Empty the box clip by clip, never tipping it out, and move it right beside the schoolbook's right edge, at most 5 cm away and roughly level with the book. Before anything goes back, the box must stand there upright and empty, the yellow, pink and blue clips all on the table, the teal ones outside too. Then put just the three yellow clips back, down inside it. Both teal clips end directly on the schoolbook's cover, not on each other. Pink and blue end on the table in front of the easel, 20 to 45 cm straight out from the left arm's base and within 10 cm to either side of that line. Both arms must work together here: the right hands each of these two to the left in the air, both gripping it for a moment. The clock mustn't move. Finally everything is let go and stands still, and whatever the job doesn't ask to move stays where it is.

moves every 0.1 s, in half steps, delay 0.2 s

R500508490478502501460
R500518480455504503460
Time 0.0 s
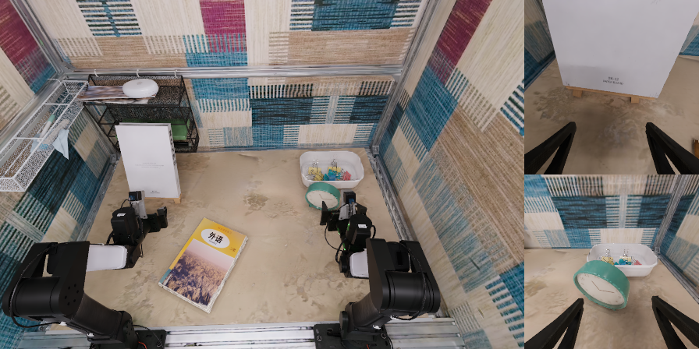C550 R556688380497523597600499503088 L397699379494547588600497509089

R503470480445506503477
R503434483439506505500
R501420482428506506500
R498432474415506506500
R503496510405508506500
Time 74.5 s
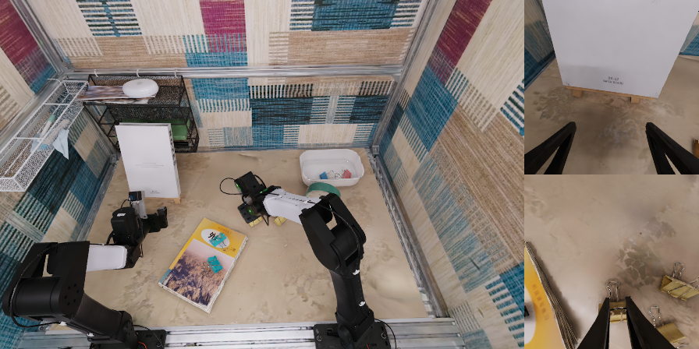C550 R482708383479587544583493555021 L397699379494547588600497509089

hold
hold
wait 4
R506490491498498497500
R514480482495498494500
R527452483494492489500
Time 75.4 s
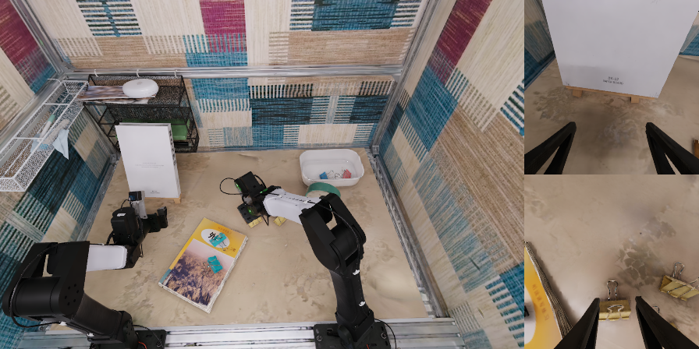C550 R482708383479588543583493555046 L397699379494547588600497509089

R535428487498484487500
R566420516501478482500
R594420543505472479500
R625432562502472476500
R639444564500470473500
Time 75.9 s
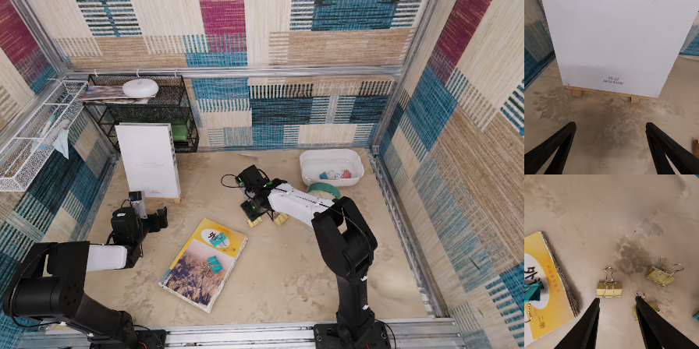C550 R488697381481589541579489561046 L397699379494547588600497509089

R634448558497466472500
R628448552497464475500
R626452554495462476500
R629466554492462476500
R630490556489462476500
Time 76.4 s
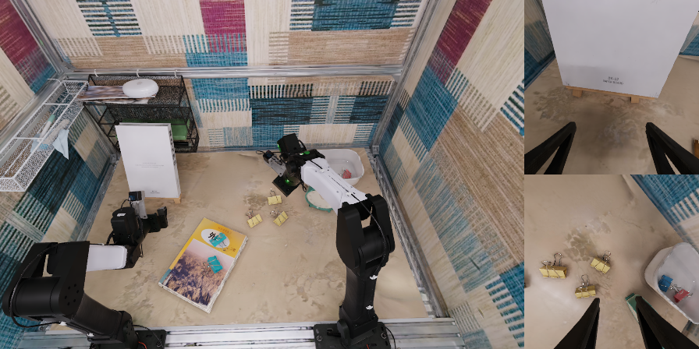C550 R516682396488590543570477568046 L397699379494547588600497509089

R632512554484462475500
R632528554482464476500
R633532559485464479500
R632550564487466479500
R630566568491468482500
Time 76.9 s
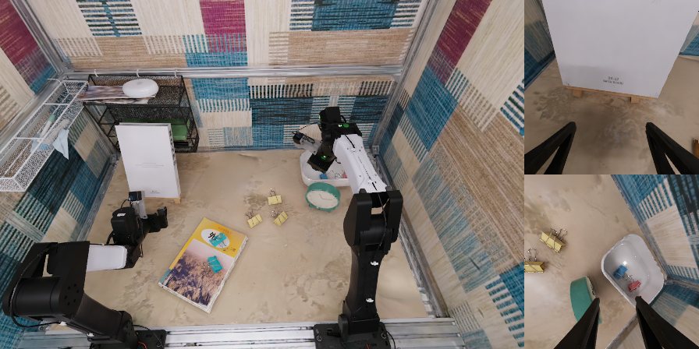C550 R545673411495590543555467576046 L397699379494547588600497509089

R607596561491470484500
R587616550492474486500
R557620533489476488500
R539610529491480492500
R521592519492486496500
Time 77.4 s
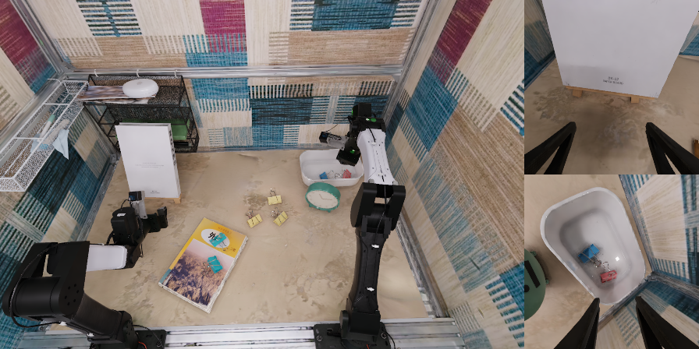C550 R570682423500591542542462582046 L397699379494547588600497509089

R517582510492490499500
R511566504491494502500
R511556504491496502500
R510552503492496503500
R508548504492496503500
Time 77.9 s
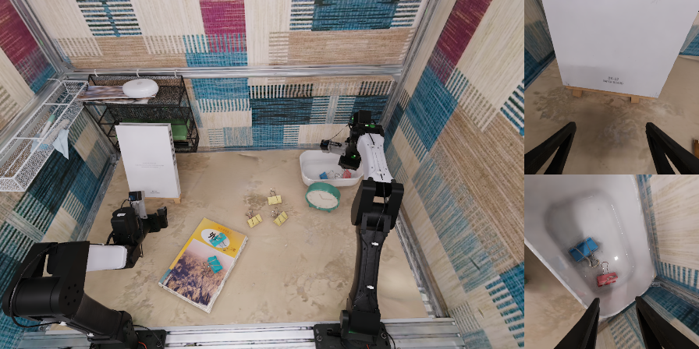C550 R572690425500592540535462586046 L397699379494547588600497509089

R508544504494498502500
R507544502494498502500
R507538502494498502500
R503524500
R501510502
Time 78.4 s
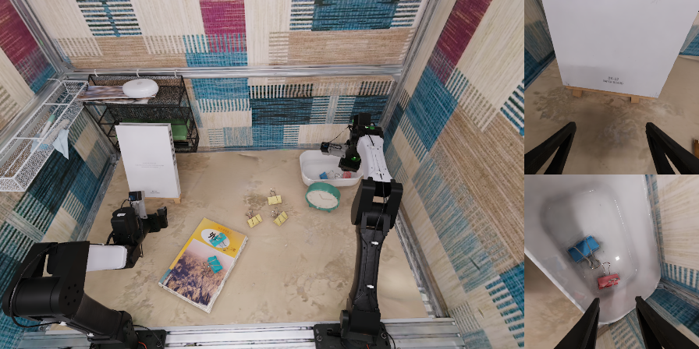C550 R573694425499592538535464587046 L397699379494547588600497509089

R498494501
R498490501
R498492501
R500492500
R500492500
R500492500
R500492500
R500492500
R500492500
R500492500
R500492500
R500492500
R500492500
R500492500
R500492500
R500492500
R501506512504498499500
R504518522507494500500
R505532526504496499500
R505550526
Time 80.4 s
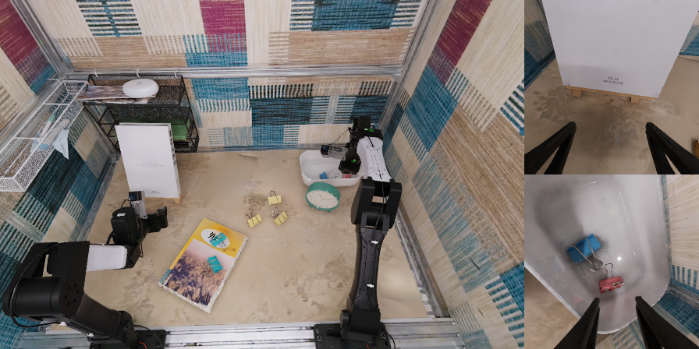C550 R574698426499593537534465587046 L397699379494547588600497509089

R504564522
R501582514494500502500
R499582506490500503500
R500574503490498503500
R499568498490498503500
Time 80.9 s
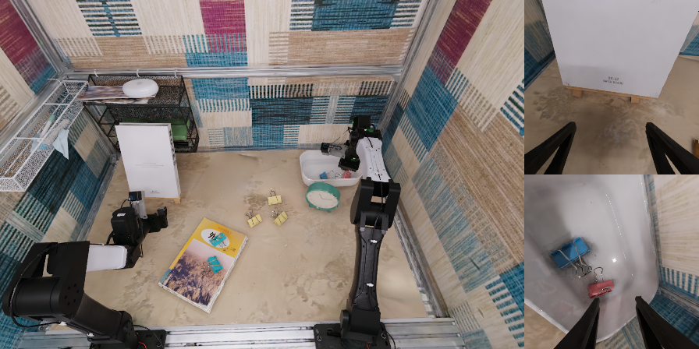C550 R574698430499591542533460586046 L397699379494547588600497509089

R499560498491500502500
R499552498491500502500
R500552497491500502500
R499552496491500502500
R499552496491500502500
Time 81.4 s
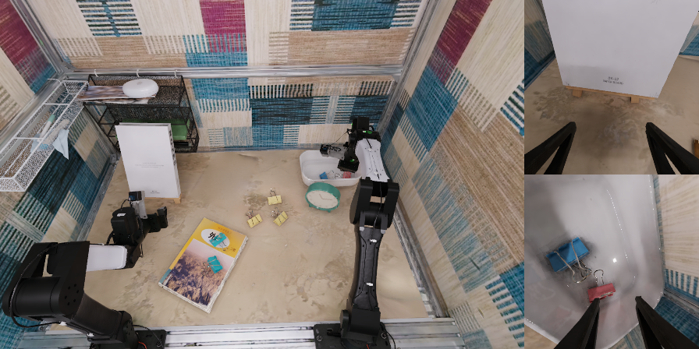C550 R574700431499591542532461586046 L397699379494547588600497509089

R499548496491500502500
R499538496493500500500
R499520496
hold
R500496500
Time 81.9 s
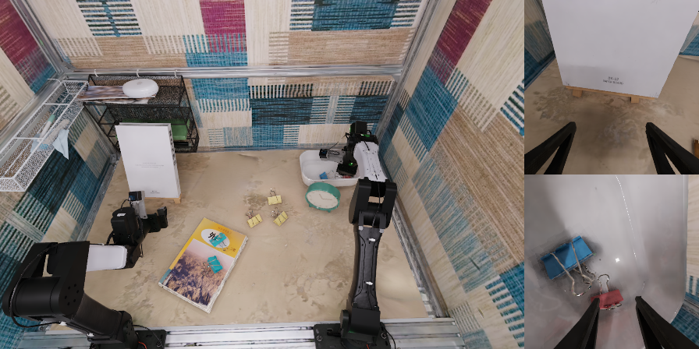C550 R574707430498592538533465588046 L397699379494547588600497509089

R502494499
R502494499
R502492499
R500490500
R501490502
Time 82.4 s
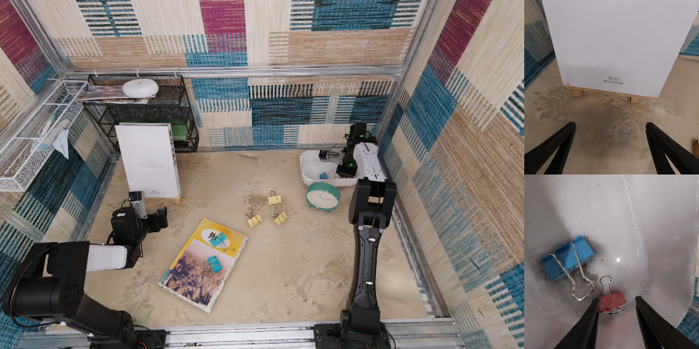C550 R574708430498593538533465588046 L397699379494547588600497509089

R501488502
R501490502
R501488502
R501488502
R501490502
R501490502
R501490502
R501490502
R501490502
R501490502501500502460 L524486499508502477491
R501490502501500502460 L549470496515504457491
R498492501501500502475 L588448488521510427494
R498494501501500502483 L615428480525516409500
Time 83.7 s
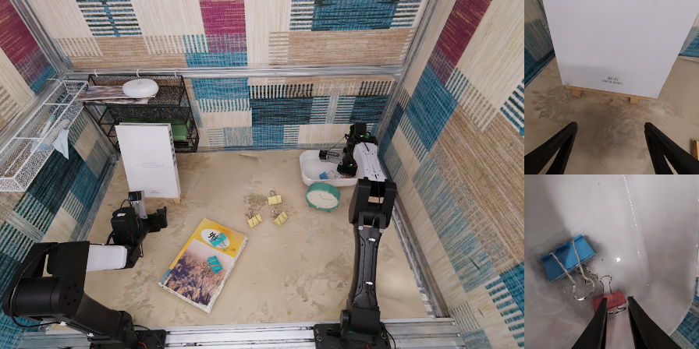C550 R574708430498593538533465588022 L398698379495547588599492509084

R498494501500500500483 L632414477523524393500
R498494501500500500483 L640410474519528387500
R497482500 L641412468507534385500
R496476495498498501490 L643412464500540388500
R492448496507492502490 L640408461491546390500
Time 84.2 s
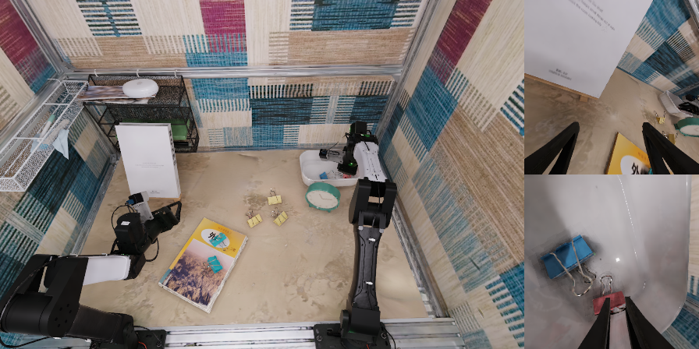C550 R574706431498592538533464587018 L420687375527530591581441496081

R488424501514486505490 L639408460485550395500
R474394505528474507490 L639412460475556399500
R463374507539464509490 L639414462470560405500
R431380491549456509490 L629418470467558418500
R402390485559452509490 L617422471468556429500
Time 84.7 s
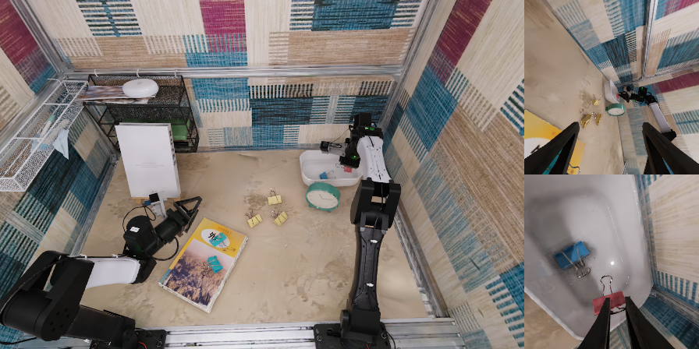C550 R572692431494589546527457586018 L447673368564509577527404489081

R372418468560448511490 L595432474472548446500
R350428469566444511490 L579446479476542458500
R338436465566440511490 L557462486484530472500
R339438460566440511490 L540474490490520483500
R347436451568442512490 L522482493494512489500
